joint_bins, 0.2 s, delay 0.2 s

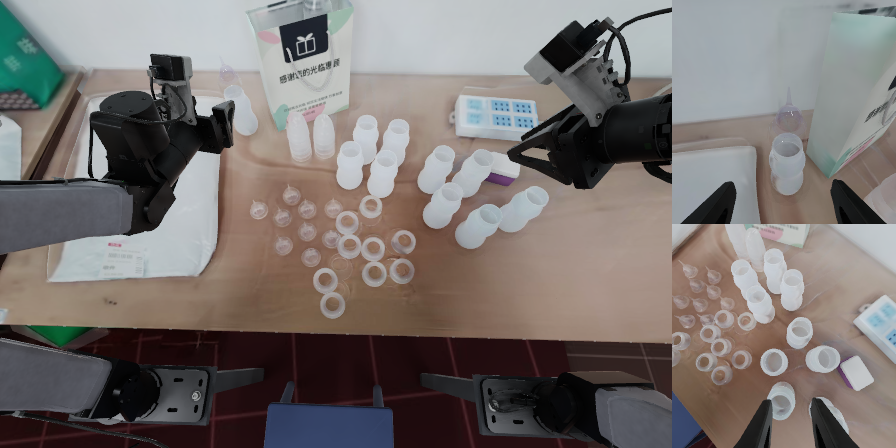R joints 3 74 73 -58 -24 -35, 308 -221 241, 44 44 -78, 70 -72 -1, 29. L joints -9 96 38 42 1 -1, 458 241 149, 95 -16 -28, -16 -99 0, 70. Camera 53 5 573, 40 2 -92, 3 -100 -1

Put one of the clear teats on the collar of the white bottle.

128 128 128 128 128 128 82 127 127 128 127 127 128 195
